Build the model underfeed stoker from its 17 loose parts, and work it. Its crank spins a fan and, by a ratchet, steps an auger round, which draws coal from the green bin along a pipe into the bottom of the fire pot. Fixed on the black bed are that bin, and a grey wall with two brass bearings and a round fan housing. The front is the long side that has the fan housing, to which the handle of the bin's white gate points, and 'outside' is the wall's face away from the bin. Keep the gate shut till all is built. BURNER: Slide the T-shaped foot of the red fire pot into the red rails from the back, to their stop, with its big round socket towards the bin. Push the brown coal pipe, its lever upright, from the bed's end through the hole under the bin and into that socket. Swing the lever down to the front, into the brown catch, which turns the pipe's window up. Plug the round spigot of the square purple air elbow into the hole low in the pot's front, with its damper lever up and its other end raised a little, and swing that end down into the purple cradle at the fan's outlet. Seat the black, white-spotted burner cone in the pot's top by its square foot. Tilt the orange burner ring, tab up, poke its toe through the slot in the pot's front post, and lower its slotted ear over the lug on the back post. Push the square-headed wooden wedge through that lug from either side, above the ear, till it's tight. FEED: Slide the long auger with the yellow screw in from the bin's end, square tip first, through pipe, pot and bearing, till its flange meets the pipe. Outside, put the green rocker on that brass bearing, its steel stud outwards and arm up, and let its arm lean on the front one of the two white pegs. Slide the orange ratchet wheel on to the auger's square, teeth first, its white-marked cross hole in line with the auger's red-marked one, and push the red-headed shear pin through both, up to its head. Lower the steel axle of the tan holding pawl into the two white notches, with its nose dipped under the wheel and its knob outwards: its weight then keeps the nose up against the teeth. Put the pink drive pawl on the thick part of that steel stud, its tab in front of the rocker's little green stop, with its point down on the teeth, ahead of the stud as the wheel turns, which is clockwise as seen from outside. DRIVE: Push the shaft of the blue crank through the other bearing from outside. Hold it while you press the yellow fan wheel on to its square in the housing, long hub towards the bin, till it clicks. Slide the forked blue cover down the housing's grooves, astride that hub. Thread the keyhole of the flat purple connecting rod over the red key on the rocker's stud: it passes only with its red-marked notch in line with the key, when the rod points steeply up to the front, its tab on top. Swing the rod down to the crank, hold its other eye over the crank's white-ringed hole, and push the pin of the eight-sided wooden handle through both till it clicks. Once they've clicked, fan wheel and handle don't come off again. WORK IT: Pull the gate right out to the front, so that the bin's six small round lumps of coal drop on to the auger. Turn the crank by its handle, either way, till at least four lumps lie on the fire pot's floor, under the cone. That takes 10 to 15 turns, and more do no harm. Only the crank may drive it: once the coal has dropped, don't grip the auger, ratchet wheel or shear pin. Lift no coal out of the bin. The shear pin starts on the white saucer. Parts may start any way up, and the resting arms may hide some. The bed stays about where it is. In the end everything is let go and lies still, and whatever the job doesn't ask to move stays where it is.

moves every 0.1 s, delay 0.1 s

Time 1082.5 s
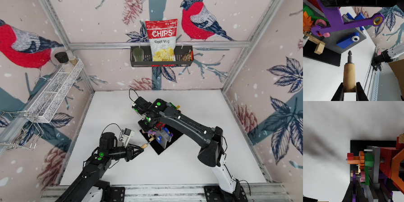C550 R492662342485595526579496562005 L488669310591535523542428444017

R497505498
R497504498
R496503497
R496504497
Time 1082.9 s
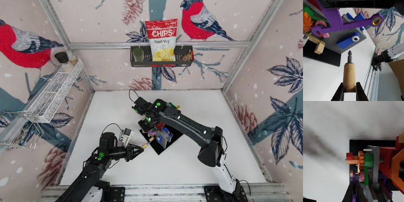C550 R492663342485595526579495561005 L488669310591535523542428444017

R496503497
R496503497
R496504497
R496503497
R496504497
R496504497
R496504497
R496504497
R495506496497499501495
R494509495496498501495
R494509495496498501495
R494509495496498501495
R494509495496498501495
R495506496497499501495
R497503498499499500495
R497503499
R497503498
R497503498
R497503498
R497503498
R497503498
R497503498
R497503498
R497503498
R497503498
R497503499
R498503499
R498503499
R498503499
R498503499
R498503499
R498503499
R498503499
R499503500
R499503500
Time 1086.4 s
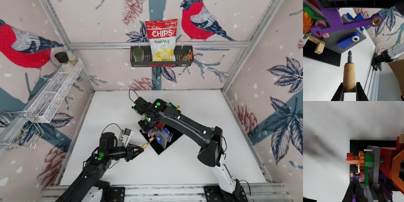C550 R492663342485595526579495562005 L488669310591535523542428444017

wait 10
R499500499499500501495
R499501499
R498501498
R499501499
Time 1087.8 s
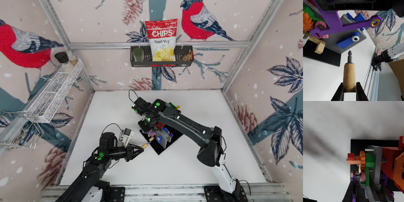C550 R491663341485596525578496562005 L488669310591535523542428444017

hold
hold
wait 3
R501501500
R502501500
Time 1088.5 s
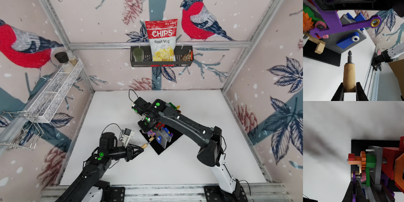C550 R491663341484596525578497562005 L488669310591535523542428444017

R502501500
R502500499
R502500499
R502500499
R502500499
R502500499
R501500499
R501500498
R501500498
R502500499
R502500499
R502500499
R502500499
R502500499
R502500499
R502500499
R502500499
R501500498
hold
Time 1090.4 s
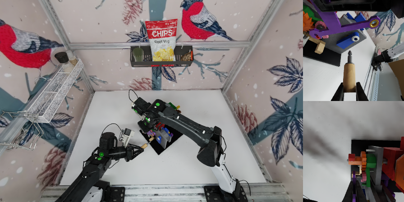C550 R491664341485596524578497562005 L488669310591535523542428444017

R501498499
R501498500
R501498500
R500497500
R500497500
R500497500
R500497500
R500497500
R500497500
R499497499
R497496498
R496497497
R495496497
R495496497
R495497497
R497500496
